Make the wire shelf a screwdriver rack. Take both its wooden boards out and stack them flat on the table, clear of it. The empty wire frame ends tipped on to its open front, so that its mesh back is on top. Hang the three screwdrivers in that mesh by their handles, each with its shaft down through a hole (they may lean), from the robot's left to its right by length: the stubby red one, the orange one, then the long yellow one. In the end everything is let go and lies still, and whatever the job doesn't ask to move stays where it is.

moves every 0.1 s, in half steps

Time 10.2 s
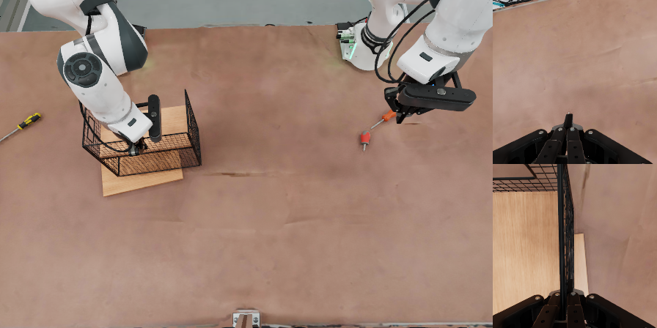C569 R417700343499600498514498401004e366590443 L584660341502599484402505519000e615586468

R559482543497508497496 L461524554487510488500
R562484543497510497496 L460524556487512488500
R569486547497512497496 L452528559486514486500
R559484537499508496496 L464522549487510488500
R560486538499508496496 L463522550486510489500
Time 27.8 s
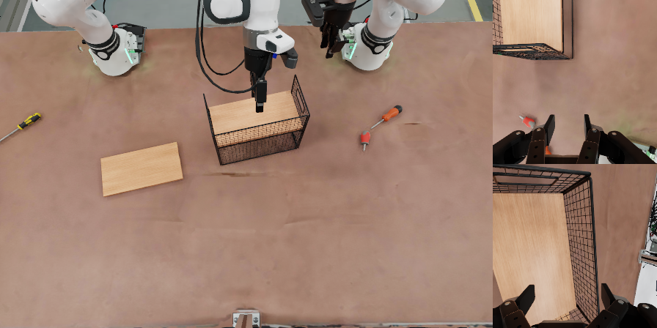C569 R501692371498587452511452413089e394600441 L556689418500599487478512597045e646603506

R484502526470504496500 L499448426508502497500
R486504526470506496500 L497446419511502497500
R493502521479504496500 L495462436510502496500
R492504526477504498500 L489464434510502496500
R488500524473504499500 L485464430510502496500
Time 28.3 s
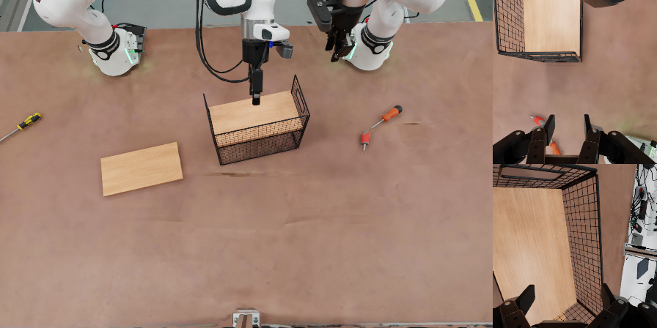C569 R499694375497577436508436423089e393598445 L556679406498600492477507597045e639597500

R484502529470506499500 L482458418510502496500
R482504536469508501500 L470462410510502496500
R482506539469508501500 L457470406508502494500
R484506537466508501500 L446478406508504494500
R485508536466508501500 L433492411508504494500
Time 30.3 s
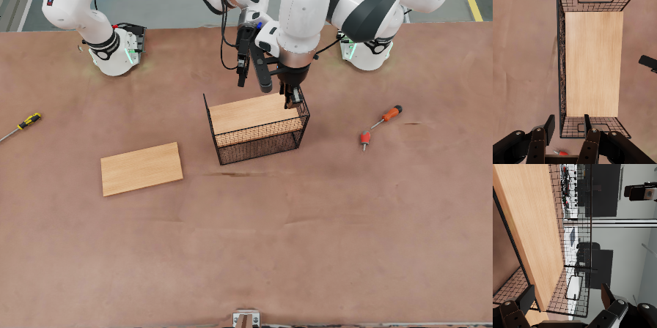C569 R487700398482516403499401484089e410609458 L519677365500600501477499597045e603589450

R509526522480506503500 L426526462
R509524517483506503500 L433524469
R509520514483506503500 L440520473
R510518513486504503500 L446518478
R510518513487504502500 L453516482
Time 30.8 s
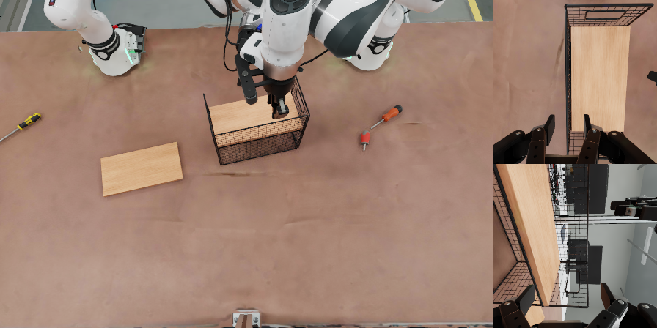C569 R486702401479506402499400494089e416614460 L511680360499600501477499597045e597592443

R509518511490504502500 L457516487
R509516508492504503500 L460516489
R509516508492502503500 L462516491
R509516508492502503500 L463516492
R509516508492502503500 L467516494
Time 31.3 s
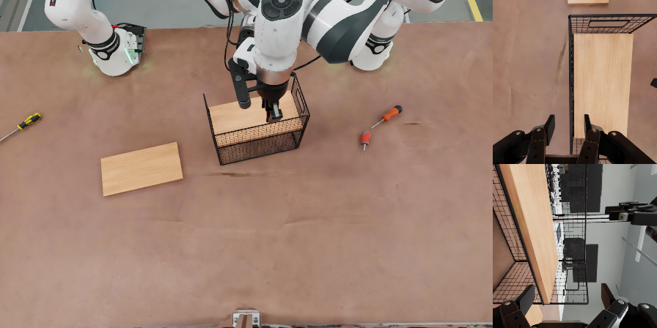C569 R486703403478502402499400498089e418616461 L507681357499600500477499597045e595594440

R509514508493502504500 L472514498
R509514505494502503500 L476512499
R510514504 L479512502
R510512501 L480510503
R510512501 L482510505
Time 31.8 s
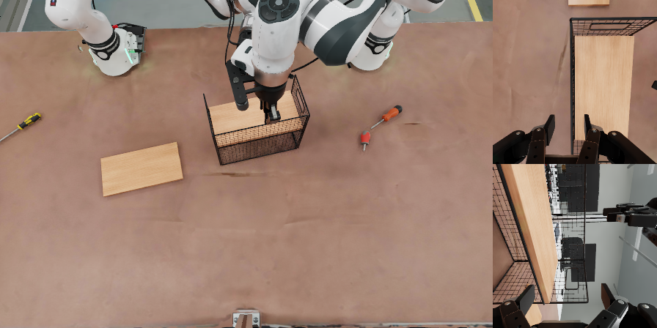C569 R486704403478500402499400500089e419618462 L506681357499600500477499597045e594595439

R509512503 L482512505
R506510503 L483512503
R503506503 L487508502
L493504499
hold
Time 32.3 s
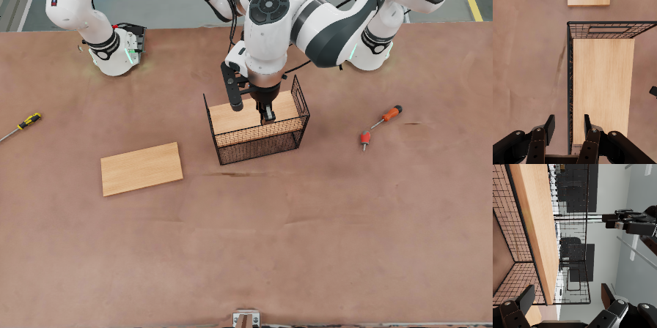C569 R487705404478498403500400502089e421620463 L504683357500600500477500597045e592596437

R497496500 L504498499
R496496499 L504496501
R496496499 L504498501
R496496499 L504498501
R496498499 L504498501
R497498500 L504498501
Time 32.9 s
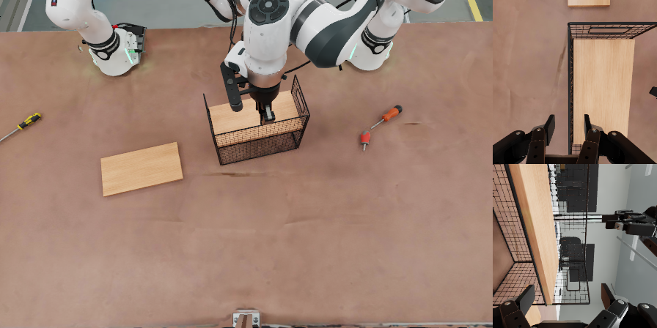C569 R487705404478498403500400502089e421620463 L503683357500600500477500597045e592596437

R497498500 L504498501
R497498500 L504498501
R497498500 L504498501
R497498500 L504498501
R494498500 L504498501
R494500500 L504498501
R494502500 L504500501
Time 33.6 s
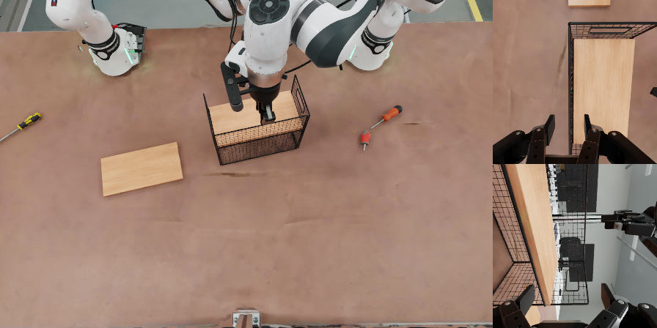C569 R488704404478498403500400502089e421620463 L504682357500600500477500597045e592596437

R494504500
R494504500
R494504500
R497502500
R497502500
hold
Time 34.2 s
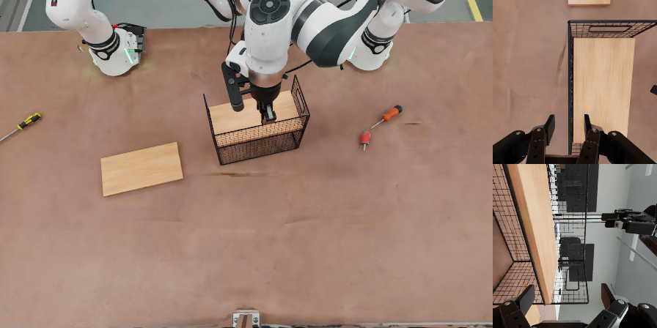C569 R487705404478498403501400502089e421620463 L504682357500600500477500597045e593595438

hold
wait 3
L497524497
L497548497
L496570496
L496584493
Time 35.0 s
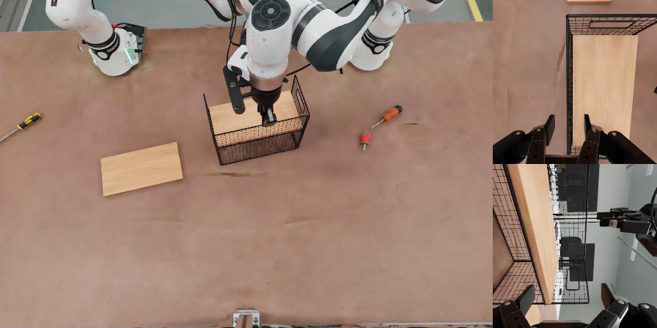C569 R487705404477499403500400501089e420620463 L505688358500600500477500597045e593596437

L494584492
L491578489
L490566487
L490544487
L490536487
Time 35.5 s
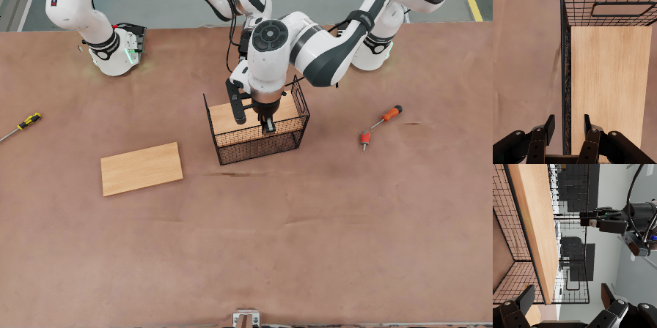C569 R487705404478499403500400501089e420620463 L505700358500600501477499597045e591597435

L490530487
L490530487
L490532487
L490532487
L490532487
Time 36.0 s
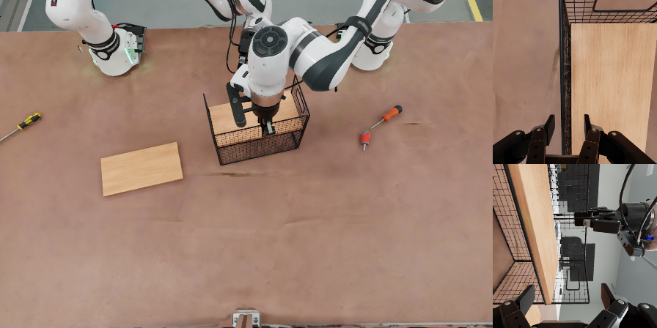C569 R487705404478499403500400501089e420620463 L505703358500600500477500597045e591597434

L490532487
L490526487
L490520487
L490514487
L490512490500498500460
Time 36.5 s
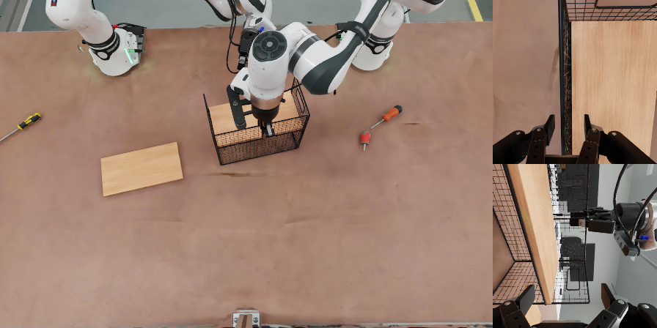C569 R487705404478499403500400501089e420620463 L505706357500600500477500597044e590598433

L490510490500498500460
L491506492500498500460
L491502492500500500473
L493498496500500500488
L494498500
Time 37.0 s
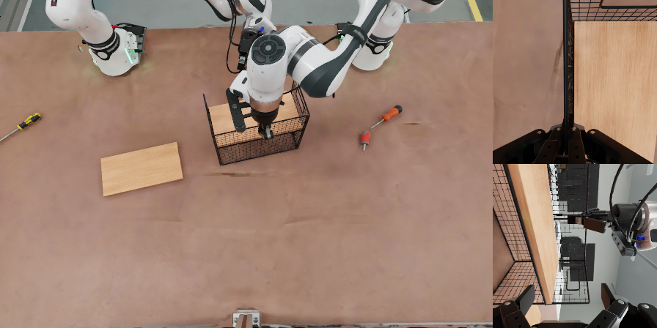C569 R487705404478499403500400501089e420620463 L505707356500600500477500597004e589599432

L494498500
L494498500
L494498500
L494498500
L494498500
L496498501
L496498501
L497498503
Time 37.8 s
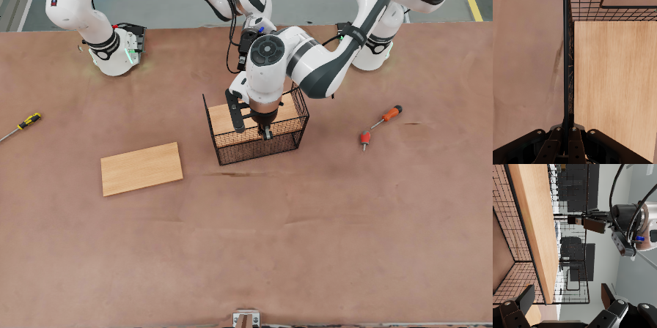C569 R487705404478499403500400501089e420620463 L504707356500600500477500597004e589599432

L497498503
L497498503
L497498503
L497498503
L497498503
L497498503
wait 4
L500482503
L500466503
L500448503501500501496
L501432501
L506416500504498501496
L506402497
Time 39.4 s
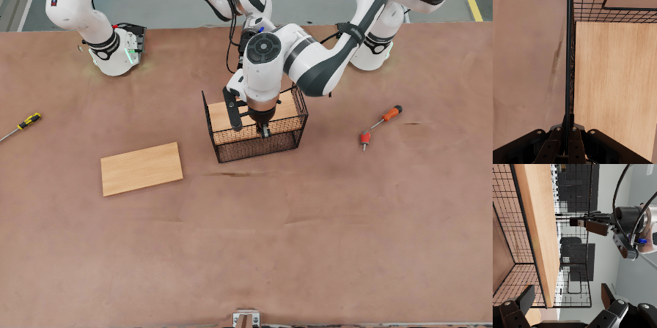C569 R487705404478499403500400501089e420620463 L503705357501600501478499597004e589599432

L507410496
L507424498
L507436501
L510444504
L511446505
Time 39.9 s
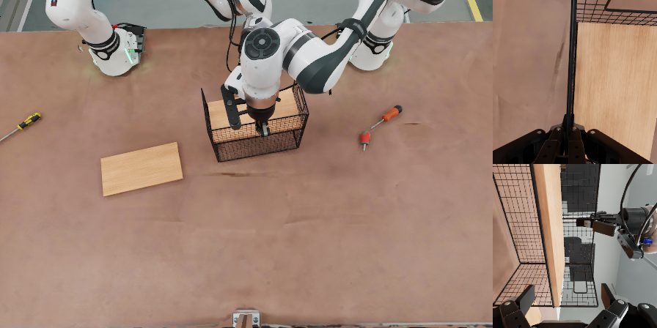C569 R487705404478499403500400501089e420620463 L503701356502600501477499597004e589599432

L511446505
L511450505
L510460504
L509476503
L506496503
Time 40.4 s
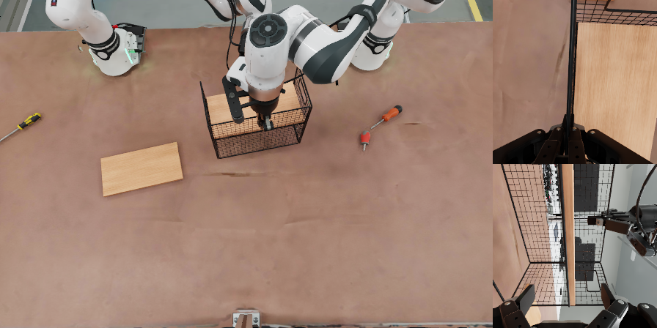C569 R487705404478499403500400501089e420620463 L504693356500600502475498597004e591597434

L501510501
L501518501
L499516501
L494510497
L491504495
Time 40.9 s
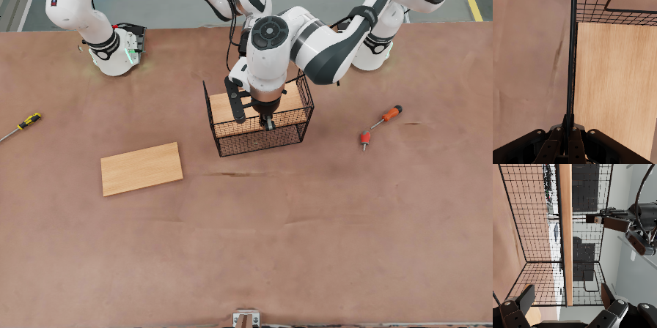C569 R487705404478499403500400501089e420620463 L505694357501600503477497597004e591597435

L491500492
L493500493
L494500494
L497500497
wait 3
L497498497
R508498483500502500500
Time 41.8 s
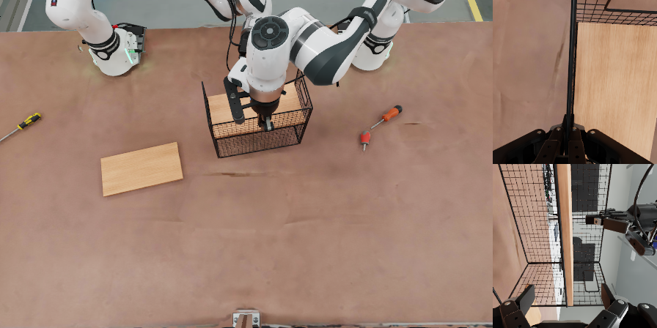C569 R487705404477499403500400501089e421620463 L504695356499600502477498597004e591597435

R515496464500504500500
R524494446500506500500 L499486507490500499496
R534492433500508500500 L500470514479500496496
R534494447500506503500 L500454523465500494496
R533498465 L506440531455498490496
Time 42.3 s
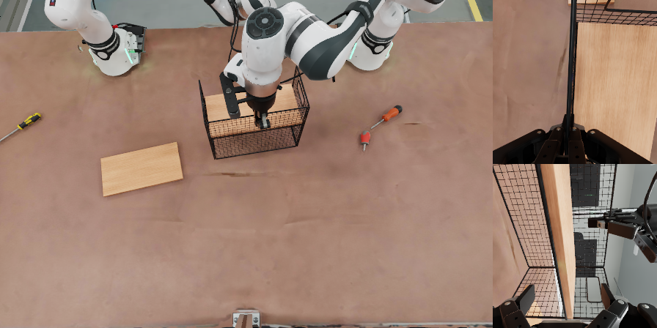C569 R487704396472501404498400500089e421620460 L501692357500600495478505597004e591596437

R529502484497498506500 L512432542449498490496
R527502495497496506500 L518432548447498488496
R525500497497496506500 L521434548446498490496
R525498497497496506500 L521438545445498491496
R523498497497496506500 L518442542443498493496
